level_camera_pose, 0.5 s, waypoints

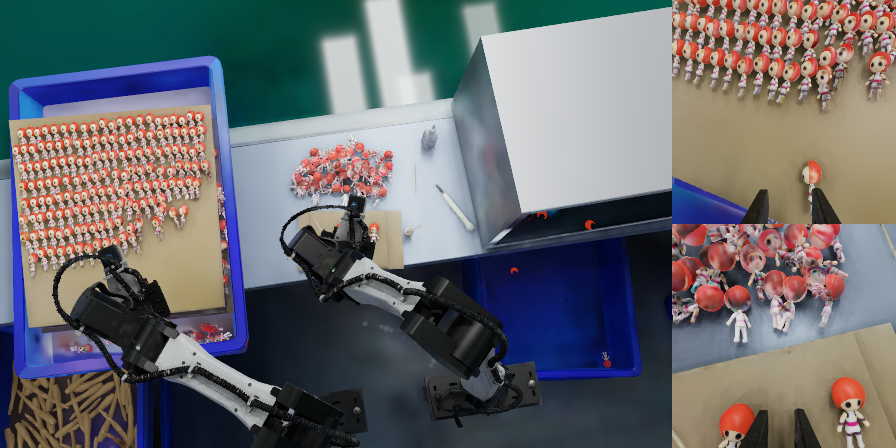R 32 1390 312, 17 77 61, 97 -3 -24, 16. L -350 1234 178, -33 79 51, 90 11 41, 26. Camera 1413, 0 97 23, 100 0 0
R508847328517577561597497476016 L413809294467579551590511541026

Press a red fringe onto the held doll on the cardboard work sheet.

R505845332517572568596504472016 L417814294477582552593502538026
